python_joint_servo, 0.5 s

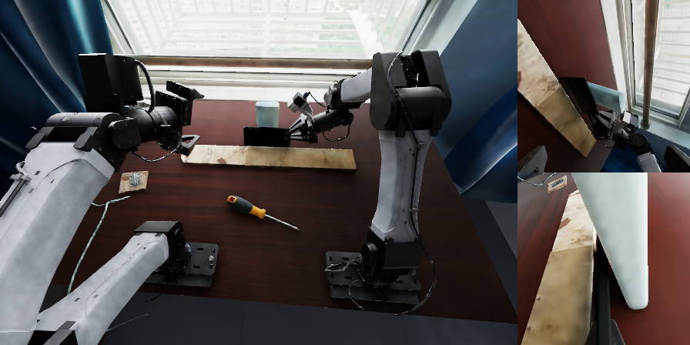R joints 6 134 88 -48 -65 -77, 389 -36 45, -12 90 -42, 96 0 -28, 8. L joints 3 45 44 -36 20 -75, 267 183 233, 76 -31 -57, 53 -22 82, 94. Camera -86 2 568, 53 7 -84, 7 -100 -4
right.servo_j([0.106, 2.340, 1.537, -0.842, -1.129, -1.343])
right.gripper.move(0.008)
left.servo_j([0.045, 0.788, 0.761, -0.633, 0.355, -1.313])
left.gripper.move(0.094)

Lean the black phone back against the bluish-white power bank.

right.servo_j([0.106, 2.414, 1.663, -1.049, -1.118, -1.361])
right.gripper.move(0.000)
left.gripper.move(0.095)
